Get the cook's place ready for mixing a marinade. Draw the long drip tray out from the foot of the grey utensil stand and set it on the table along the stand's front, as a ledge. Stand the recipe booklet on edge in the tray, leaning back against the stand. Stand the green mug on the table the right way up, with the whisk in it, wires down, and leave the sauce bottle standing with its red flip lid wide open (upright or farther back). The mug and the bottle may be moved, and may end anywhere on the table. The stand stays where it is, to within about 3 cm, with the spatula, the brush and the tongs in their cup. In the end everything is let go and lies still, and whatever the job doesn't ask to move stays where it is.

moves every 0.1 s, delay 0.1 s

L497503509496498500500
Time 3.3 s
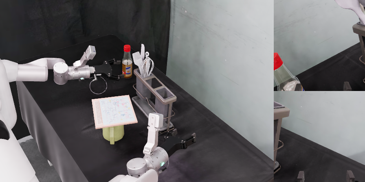C538 R547708462562511577576468443071e457679351 L487705556595509530526531409071e350680515

L493506519493496499500
L491508527490495500500
L491509529489495500500
L495507530488496501500
L499507530487497502500
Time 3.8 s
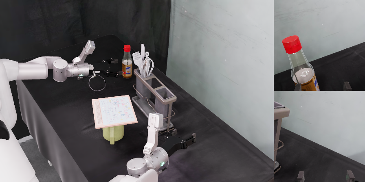C538 R547708462562511577576468443071e457679351 L484709566593515534531517406071e351680515

L508505528486498503500
L513506524487499504500
L511501515492500502500
L512500509
L513502506
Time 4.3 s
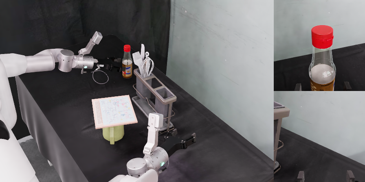C538 R547708462562511577576468443071e457679351 L487713577591526532533500406071e359678518

L514502503
L509501502
L507501501
L507502501
L508501502
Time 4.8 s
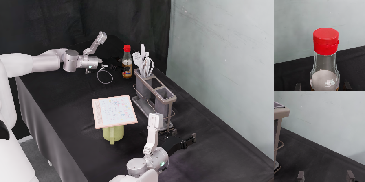C538 R547708462562511577576468443071e457679351 L492714578591526532533499406071e365678519

L509501502
L508501502
L508501501
L505500500
L502499499
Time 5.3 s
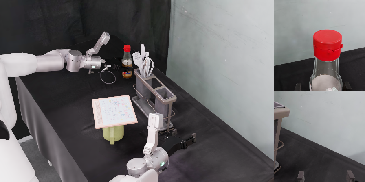C538 R547708462562511577576468443071e457679351 L495715580591526532533499406071e369677519

hold
hold
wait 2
R492491504501498501478 L500500499500500500460
R483483508501497501478 L500500500500500500460
R477477512502495501485 L500501500500500501465
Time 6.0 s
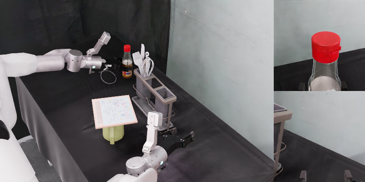C538 R545706463561511578577469444058e457679350 L496714579591526532533499406052e369677519

R475477513502495502500 L500501500500500501480
R476479513502495502500 L500501500500500500480
R475480515502494502500 L500498500500500500480
R474482517502494503500 L500495500
R472482518503493503500 L500492500
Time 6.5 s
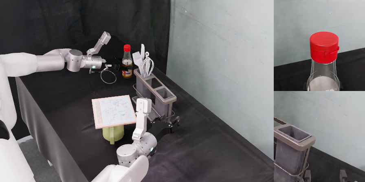C538 R533695470553511584583474451050e456678347 L496714579591527531533500406045e369677519

R481490512502495502500 L501492501
R482492513501495502500 L498490499501502499490
R476489518502494502500 L494488496500504499490
R471484523503492502500 L492486495500505499490
R482491514502495502500 L495490498
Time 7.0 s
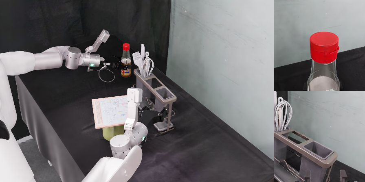C538 R522689478544509589588478458050e456679348 L494711577592527528529500404045e366676520

R483491515502495502500 L494490494500504499490
R477491520502493503500 L491488488500507499490
R471487526503491503500 L489485487501509499490
R483492516502495501500 L493490493500505499490
R483493516501495502500 L493491491500505499490
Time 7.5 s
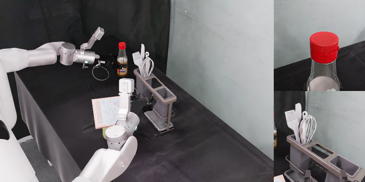C538 R512685487534508594593483468050e457680352 L490707572595527518518500402045e359675522

R477493521502493503500 L491491484500508500490
R471489527503491503500 L489489482500510500490
R472491527502491503500 L490490481500510499490
R474492527502491503500 L491492479500510499490
R474493527502491502500 L491494478500510499490
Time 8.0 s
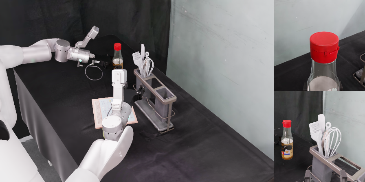C538 R500681498521506598597489480050e458681359 L485705563596527503503499400045e354673524

R474494528502490503500 L491495476501511499490
R474493529502490503500 L491496475501511499490
R476493528502491503500 L492496476500510499490
R475494529502491503500 L492496476500510499490
R475494529502490503500 L492496476500510500490
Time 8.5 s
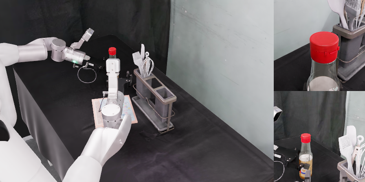C538 R488678511504504600600494496050e460683369 L481703551595527485484500401045e349671525

R477494527502491502500 L492496478500509500490
R486496518501495501500 L495496486500506499490
R489497515501496501500 L496496488500505499490
R489497515501495502500 L496495488500505499490
R488496515501495502500 L496495489500505499490
